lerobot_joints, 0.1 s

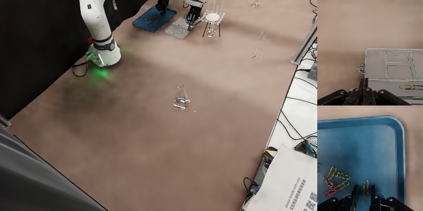R joints 49 41 38 -115 -40 142 -60, 22 61 18, 0 0 -100, 14 99 0, 24. L joints -68 34 6 -118 -112 159 134, 300 -40 28, 0 -64 -77, -100 1 0, 2. Camera 845 -1142 900, -36 44 -82, 83 55 -7
{"right_j1.pos": 49.1, "right_j2.pos": 41.4, "right_j3.pos": 38.1, "right_j4.pos": -115.0, "right_j5.pos": -40.3, "right_j6.pos": 142.5, "right_j7.pos": -59.9, "right_grip.pos": 27, "left_j1.pos": -67.7, "left_j2.pos": 34.5, "left_j3.pos": 5.6, "left_j4.pos": -117.7, "left_j5.pos": -112.5, "left_j6.pos": 158.7, "left_j7.pos": 134.3, "left_grip.pos": 2}

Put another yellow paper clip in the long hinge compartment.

{"right_j1.pos": 49.4, "right_j2.pos": 41.4, "right_j3.pos": 37.8, "right_j4.pos": -115.0, "right_j5.pos": -40.3, "right_j6.pos": 143.2, "right_j7.pos": -59.9, "right_grip.pos": 27, "left_j1.pos": -67.7, "left_j2.pos": 34.5, "left_j3.pos": 5.6, "left_j4.pos": -117.7, "left_j5.pos": -112.5, "left_j6.pos": 158.7, "left_j7.pos": 134.3, "left_grip.pos": 0}
